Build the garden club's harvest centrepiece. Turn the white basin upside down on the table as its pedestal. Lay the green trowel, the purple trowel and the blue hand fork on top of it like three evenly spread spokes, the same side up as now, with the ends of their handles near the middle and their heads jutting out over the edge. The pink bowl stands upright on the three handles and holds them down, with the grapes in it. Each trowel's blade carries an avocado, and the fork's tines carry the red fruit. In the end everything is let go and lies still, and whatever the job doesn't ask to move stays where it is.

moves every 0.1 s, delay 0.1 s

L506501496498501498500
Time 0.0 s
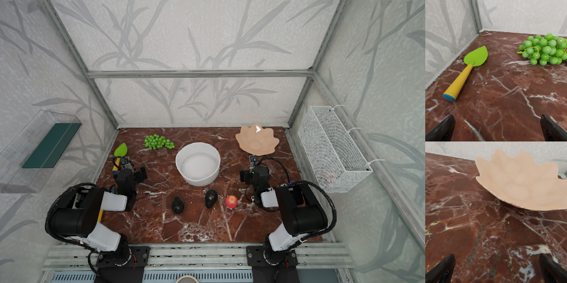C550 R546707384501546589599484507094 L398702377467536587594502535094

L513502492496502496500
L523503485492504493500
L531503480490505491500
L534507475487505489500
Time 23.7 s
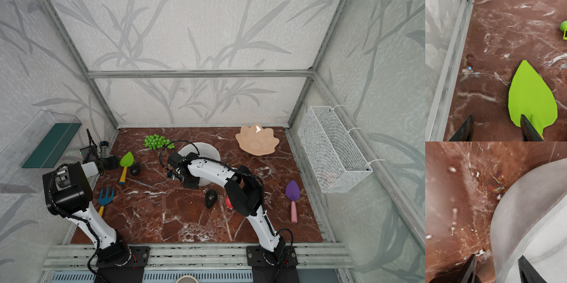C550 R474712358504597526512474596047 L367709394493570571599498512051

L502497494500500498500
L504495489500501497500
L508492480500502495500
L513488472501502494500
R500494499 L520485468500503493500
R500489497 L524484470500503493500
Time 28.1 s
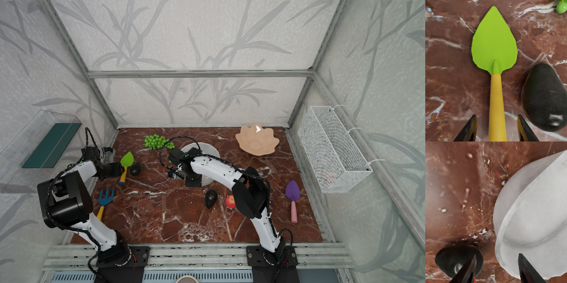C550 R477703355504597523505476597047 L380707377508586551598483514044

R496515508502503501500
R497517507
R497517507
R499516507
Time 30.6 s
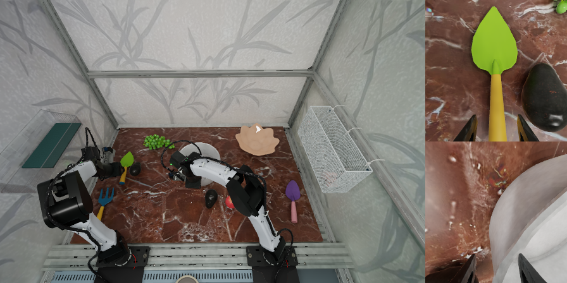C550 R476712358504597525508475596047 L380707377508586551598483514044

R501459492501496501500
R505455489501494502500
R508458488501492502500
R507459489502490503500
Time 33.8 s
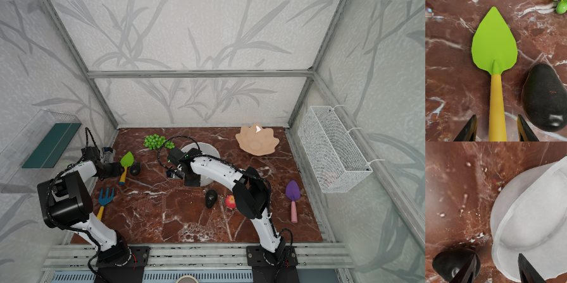C550 R475702356501597526503474597047 L380707377508586551598483513044

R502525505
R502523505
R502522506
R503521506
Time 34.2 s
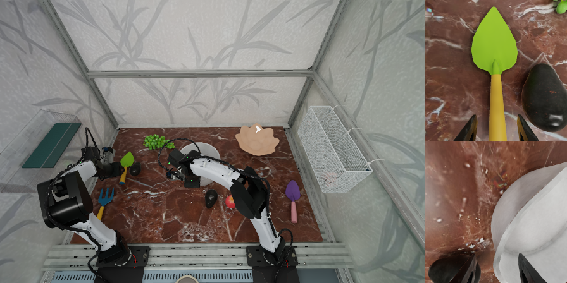C550 R475706356501597526504474596047 L380707377508586551598483513044

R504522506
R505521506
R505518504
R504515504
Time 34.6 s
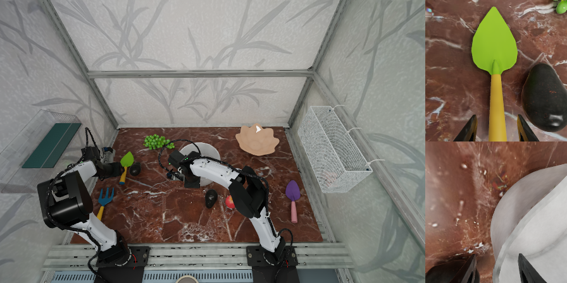C550 R475708357501596526504474596047 L380707377508586551598483513044

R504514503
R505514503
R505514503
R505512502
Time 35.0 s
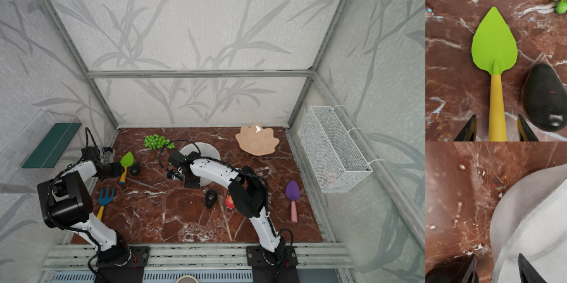C550 R475709358501597526505474596047 L380707377508586551598483513044

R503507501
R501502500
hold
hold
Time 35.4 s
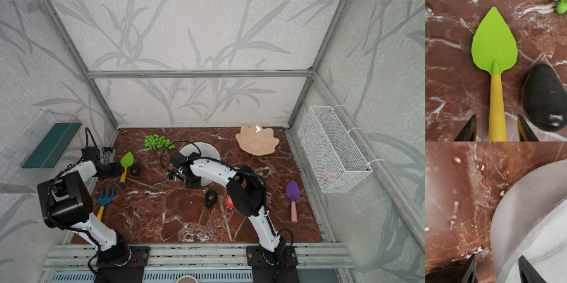C550 R476712358503597525505475597047 L380707377508586551598483513044

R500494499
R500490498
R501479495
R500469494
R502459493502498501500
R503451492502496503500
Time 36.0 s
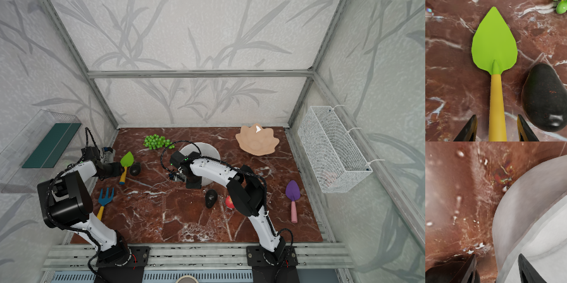C550 R477711357505597523505476597047 L380707377508586551598483513044

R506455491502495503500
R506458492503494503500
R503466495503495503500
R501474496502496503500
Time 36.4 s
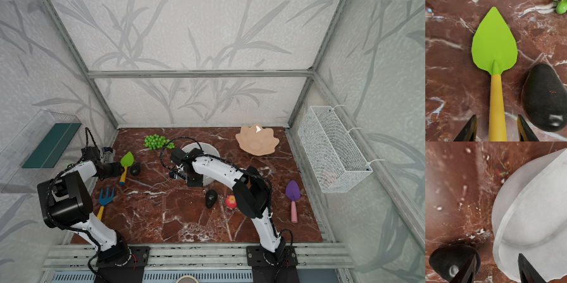C550 R479703356504597524502476597047 L380707377508586551598483513044

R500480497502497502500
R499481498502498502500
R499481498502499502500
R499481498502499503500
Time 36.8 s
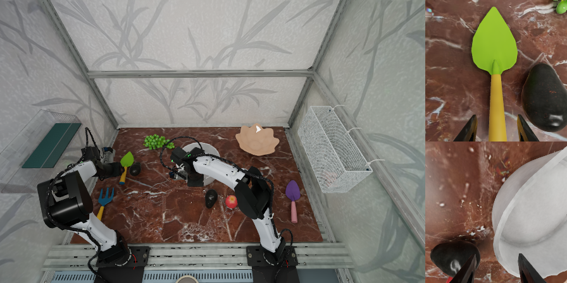C550 R479702355504597524500476597047 L380707377508586551598483513044

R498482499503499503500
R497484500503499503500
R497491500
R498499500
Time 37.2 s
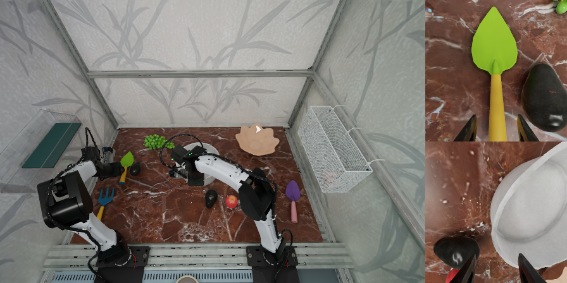C550 R479697355501597526500474597047 L380707377508586551598483513044

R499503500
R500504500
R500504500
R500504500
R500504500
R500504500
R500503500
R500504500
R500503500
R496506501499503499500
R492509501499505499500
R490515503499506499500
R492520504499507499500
